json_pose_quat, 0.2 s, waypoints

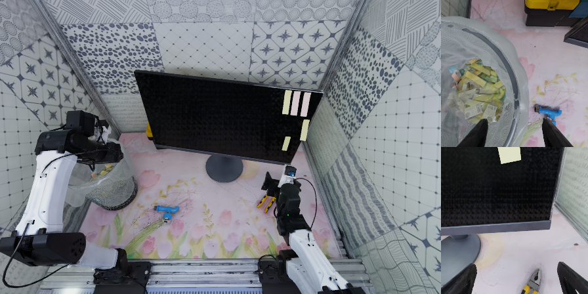R 317 -308 175, 95 -11 -29, -15 -98 -12, 88. L 330 333 308, 45 4 -89, 8 -100 0, 56. Camera -103 -76 888, 63 1 -77, 0 -100 -2
{"right": {"position": [0.317, -0.308, 0.175], "rotation": [0.004, -0.797, 0.097, -0.596], "gripper": 0.088}, "left": {"position": [0.330, 0.333, 0.308], "rotation": [0.009, -0.972, -0.038, -0.232], "gripper": 0.056}}

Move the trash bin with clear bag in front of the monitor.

{"left": {"position": [0.344, 0.334, 0.277], "rotation": [0.010, -0.972, -0.037, -0.233], "gripper": 0.055}}
